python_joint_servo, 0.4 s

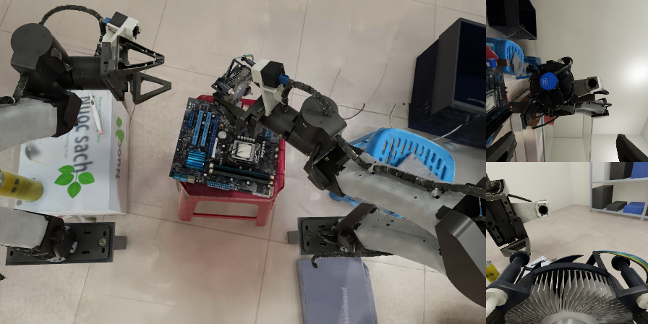R joints 38 74 21 45 -12 5, 279 -50 649, 64 76 -14, 75 -65 -12, 88. L joints -12 93 35 59 77 -90, 287 83 680, 2 -100 1, -1 0 100, 93. Camera -6 -1 1219, 23 -10 -97, -3 -99 10
right.servo_j([0.662, 1.292, 0.367, 0.789, -0.207, 0.092])
right.gripper.move(0.088)
left.servo_j([-0.202, 1.622, 0.619, 1.026, 1.349, -1.576])
left.gripper.move(0.093)

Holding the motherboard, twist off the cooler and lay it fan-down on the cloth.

right.servo_j([0.296, 1.053, 0.356, 0.336, -0.312, 0.283])
right.gripper.move(0.072)
left.servo_j([-0.131, 1.526, 0.494, 1.027, 1.198, -1.589])
